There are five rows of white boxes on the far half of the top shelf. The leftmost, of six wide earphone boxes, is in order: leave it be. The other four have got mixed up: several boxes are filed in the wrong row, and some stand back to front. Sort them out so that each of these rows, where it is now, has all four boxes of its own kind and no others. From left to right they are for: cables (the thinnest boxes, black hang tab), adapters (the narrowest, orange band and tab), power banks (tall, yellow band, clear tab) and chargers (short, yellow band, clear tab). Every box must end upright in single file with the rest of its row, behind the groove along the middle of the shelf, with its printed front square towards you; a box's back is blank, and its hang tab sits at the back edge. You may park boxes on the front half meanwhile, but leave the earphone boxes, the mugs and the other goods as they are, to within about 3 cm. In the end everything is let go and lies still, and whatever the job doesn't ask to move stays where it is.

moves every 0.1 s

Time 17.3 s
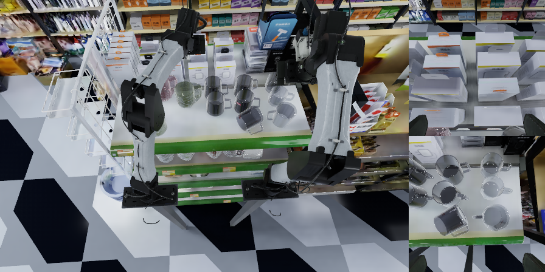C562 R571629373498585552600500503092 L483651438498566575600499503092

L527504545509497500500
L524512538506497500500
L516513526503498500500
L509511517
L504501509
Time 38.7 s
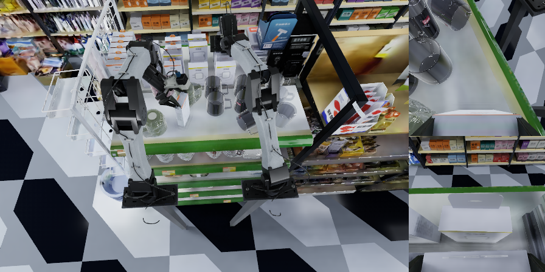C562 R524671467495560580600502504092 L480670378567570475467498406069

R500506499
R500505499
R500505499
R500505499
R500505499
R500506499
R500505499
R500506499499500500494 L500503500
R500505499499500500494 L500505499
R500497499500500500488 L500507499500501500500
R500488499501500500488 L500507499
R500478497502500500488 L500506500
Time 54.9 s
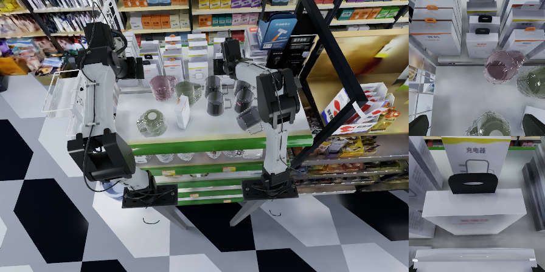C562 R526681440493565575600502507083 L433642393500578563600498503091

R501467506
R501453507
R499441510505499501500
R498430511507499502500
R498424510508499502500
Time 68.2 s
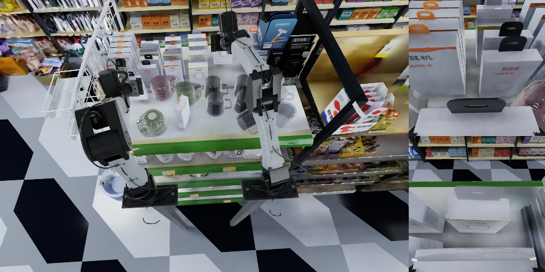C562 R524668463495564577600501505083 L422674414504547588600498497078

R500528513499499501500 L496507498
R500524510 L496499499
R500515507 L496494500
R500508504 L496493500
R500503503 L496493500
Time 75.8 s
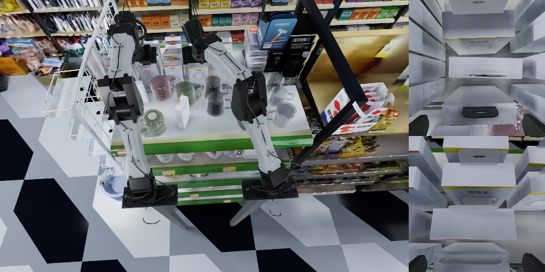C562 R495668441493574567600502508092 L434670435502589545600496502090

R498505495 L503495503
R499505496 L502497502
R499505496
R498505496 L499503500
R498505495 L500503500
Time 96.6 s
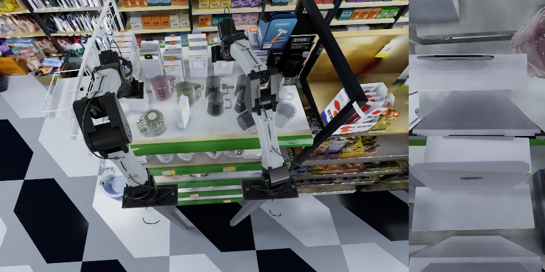C562 R524682456495579561600502506083 L424682398503591540600498499078

R501503495 L502502491
R501503495499500500514 L502502491500502500514
R501503495499500500510 L501502491500502500514
R501503494498500500507 L501502491500502500509
R501501495 L501500493
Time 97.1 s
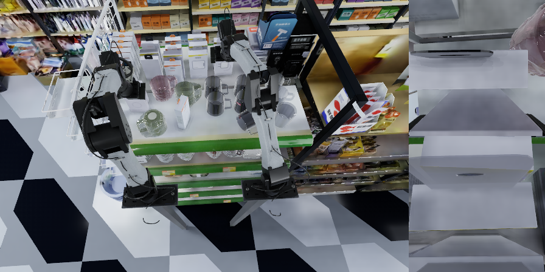C562 R524683456495579561600502506092 L424683398503592540600498498091

R501500495 L501500493
R501500496 L501500493
R501490496501500500500 L501490493
R501481496502500500500 L501481493
R500470495504500500500 L500469495
R498458496506500501500 L498455503506501501500
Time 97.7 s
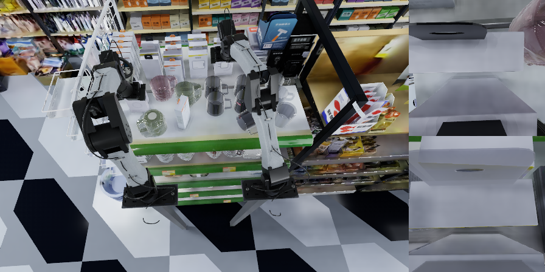C562 R525683455496580560600501506092 L425681395504594535600496498091

R498444497509500501500 L497447505507501501500
R498431498512500502500 L498445504507501501500
R499420497516500502500 L501441506507501501500
R501416495518500501500 L503439507507501501500
R505417485517500500500 L510440517509500501500
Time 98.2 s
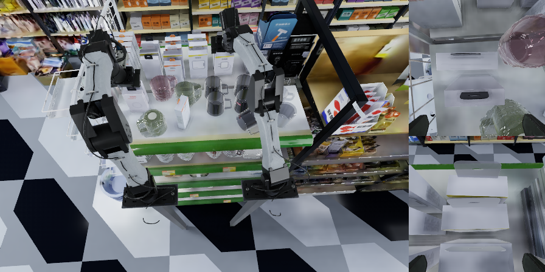C562 R525667456493573568600503506092 L425664396504593536600497498091

R510426474514501499500 L518446527510500501500
R518446458508501499500 L529467540511499500500
R524462447504501499500 L534484547512497499500
R526474440500501498500 L537495550512496498500
R527479439499501499500 L536497550512495498500
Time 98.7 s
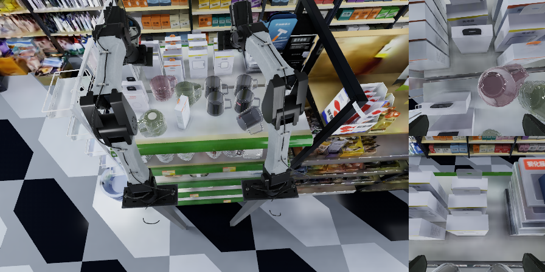C562 R532648438494567574600503506092 L439651416504585552600498495091

R526482441499501499500 L535494550513494499500
R524485441498500500500 L534492549513494499500
R522487442 L533492549513494499500
R522490442497499500500 L532493549514494499500
R520492444497499500500 L530500547512494499500
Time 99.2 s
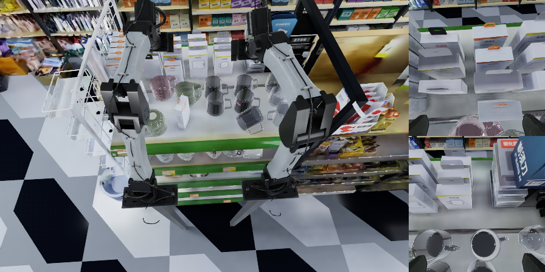C562 R542642417496569572600502504092 L456651439503574567600499497091

R519493446497499500500 L529505545509495500500
R518495448497499500500 L520519534504496500500
R517496449497498500500 L513529525499496500500
R516497451497498500500 L504528513497496500500
R515498451497498500500 L500521508497497500500
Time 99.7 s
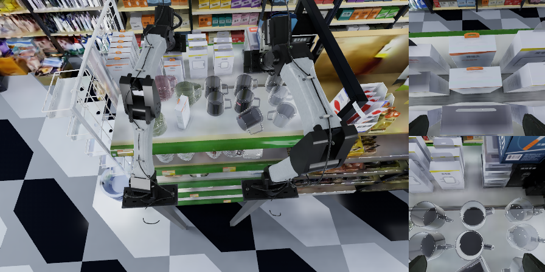C562 R551638398496572569600502504092 L464663451501575567600499500091

R515499453497498500500 L499507504
R514499455497498500500 L499497502
R513500457497498501500 L499493502
R512501458497498501500 L499493501
R511502459497498500500 L499493501
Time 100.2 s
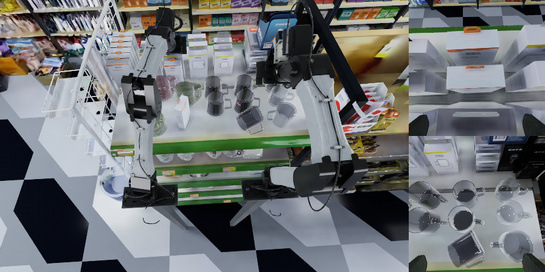C562 R558635383496574567600502503092 L464665451500576566600499501091

R510502460497497500500 L499493501
R508503465497497500500 L499493501
R507504470497497501500 L499493501
R502506481498497501500 L499494501
R498507489499497501500 L499495501
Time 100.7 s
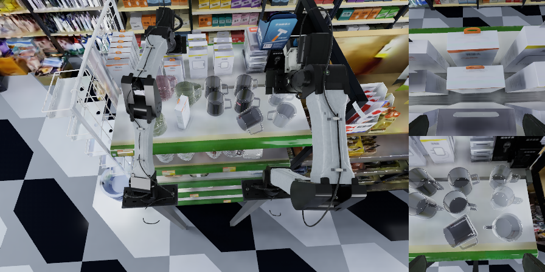C562 R563633371497575566600502503092 L464665452500575566600499501091

R496508493 L499494501
R497508493 L499494501
R498508494 L499495501
R498508494 L499495500
R498508494 L499496500
R498508494 L499496500
R498508494 L499496500
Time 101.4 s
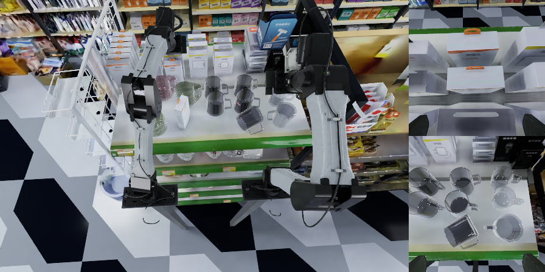C562 R563633370495575566600502505092 L464665452500575566600499501091

R498508494 L499496500
R498506495 L499496500
R499504497 L499496500
R499502498 L499496500
L499496500
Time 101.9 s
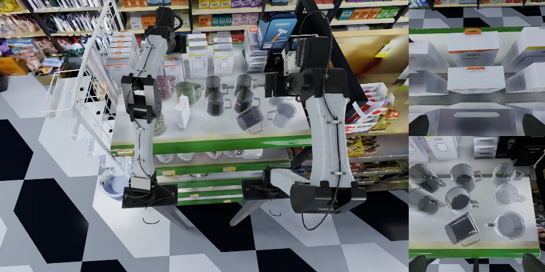C562 R563634369495576565600502506092 L464665452500575566600499501091

L499496500
L499496500
L499496500
L499496500
L500496500
L499497500
L500496500
L500497500
L500497500
L499497500
L500497500
L499504499498500500500
L498512499496501499500
L498517499496501499500
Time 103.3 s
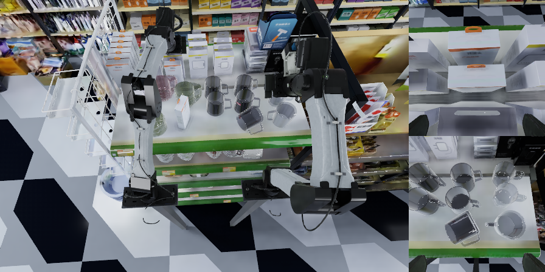C562 R563635369495576565600502506092 L464665451500576565600499501091

L499522501496501499500
L500527500496501499500
L500533499496501500500
L500538496494501500500
L499534495495501500500
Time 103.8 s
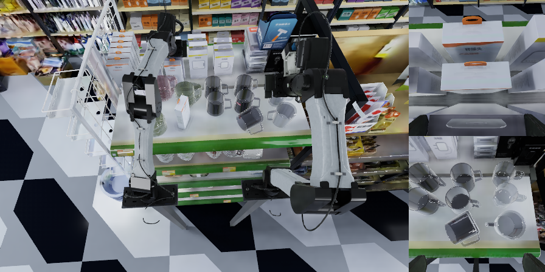C562 R563635369495576565600502506092 L464672452500576565600499501091

L499523496496501499500
L499516495496501499500
L500509496497501499500
L500509496
L499509496497501499500
L499509496497501499500
L500509496497501499500
L500509496497501499500
L499509496
L499509496497501499500
L500509496497501499500
L500509496497501499500
L500509496497501499500
L499509496
L500509496497501499500
L500509496
L499509496
L499509496
L499509496
L499509496
L499509496
L499508496
L499508496
L499508496
L499508496
L499508496498501500494
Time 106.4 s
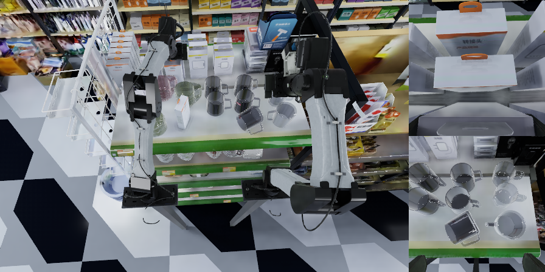C562 R563635369495576565600502506092 L464675452500577564600499501090

L499506497498501500494
L499502499499500500488
L499498500500500499488
L499498500501500500488
L499498500501500500488
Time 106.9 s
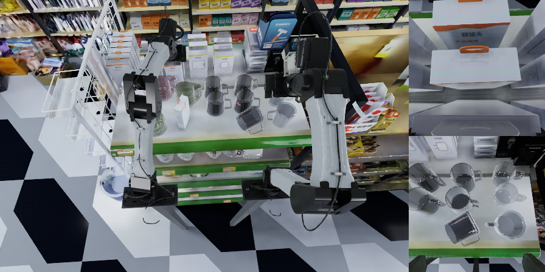C562 R563635369495576565600502506092 L464677451500578563600499501080

L499499500500501500488
L499499500500501500494
L499498500500501500494
L500488502502500500494
L500478504503500500504
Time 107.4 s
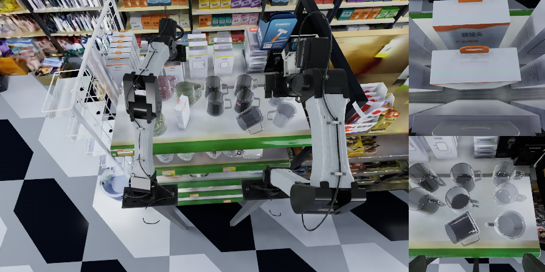C562 R563635369495576565600502506092 L464677451500579562600499501080

L500468503504500500500
L501458505506500499500
L502448507510500499500
L504441505513500499500
L503438501514500499500
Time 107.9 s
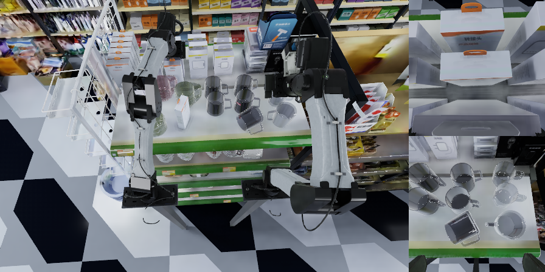C562 R563635369495576565600502506092 L464671450500579561600499501080

L501428497515500500500
L501414493518500500500
L501401490521500500500
L501393487523500500500
L501396485523500500500
